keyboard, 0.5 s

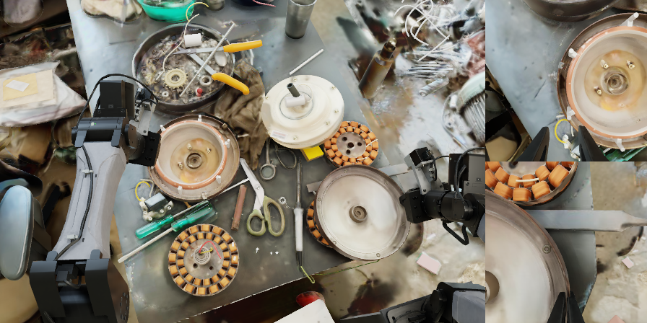R 364 877 279, -25 89 37, 95 16 27, 4. L -213 799 367, 1 94 34, 98 5 -19, 31. Camera 924, 0 92 39, 100 0 0

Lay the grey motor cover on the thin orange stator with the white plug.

R> x4 L> d2 f7 w6 e1 x1
